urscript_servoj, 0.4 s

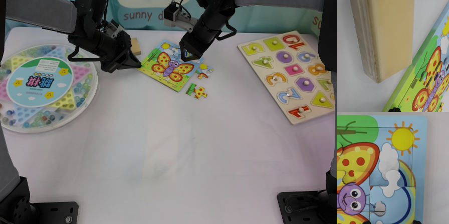R joints 28 128 99 -43 -10 -26, 429 -51 29, 19 30 -94, 81 -58 -2, 39. L joints -15 119 73 -19 38 -35, 403 96 17, 14 -66 -73, 14 -72 68, 0. Camera -61 44 533, 50 -5 -86, -5 -100 3
servoj([0.4832, 2.2261, 1.7313, -0.7512, -0.1685, -0.4500]) # right
rq_move(146) # right
servoj([-0.2668, 2.0823, 1.2776, -0.3399, 0.6570, -0.6132]) # left
rq_move(255) # left

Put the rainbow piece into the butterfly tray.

servoj([0.4966, 2.2388, 1.7540, -0.7362, -0.1531, -0.4462]) # right
rq_move(155) # right
servoj([-0.2666, 2.0841, 1.2753, -0.3515, 0.6354, -0.6248]) # left
